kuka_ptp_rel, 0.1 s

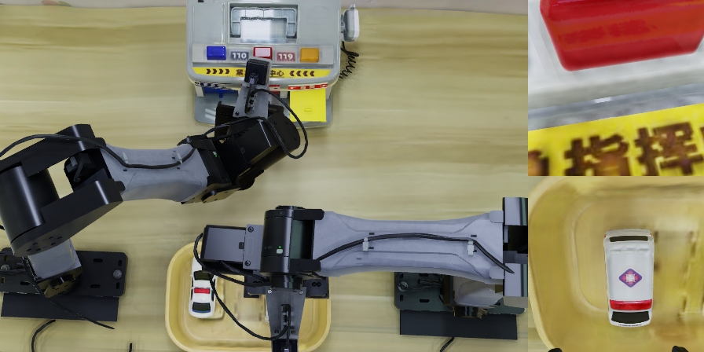R joints 88 91 72 -72 -4 -94, -7 -38 112, -9 -2 -100, -2 100 -2, 63. L joints -62 103 46 10 -42 -36, 291 15 56, 84 -13 -53, -15 -99 0, 0. Camera -87 -10 1053, 24 1 -97, 4 -100 0

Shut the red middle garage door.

R: PTP_REL {A1 0.23, A2 0.09, A3 -0.04, A4 0.16, A5 0.09, A6 0.00}
R: GRIP(64.1)
L: PTP_REL {A1 0.10, A2 0.01, A3 -0.01, A4 0.36, A5 0.02, A6 -0.01}
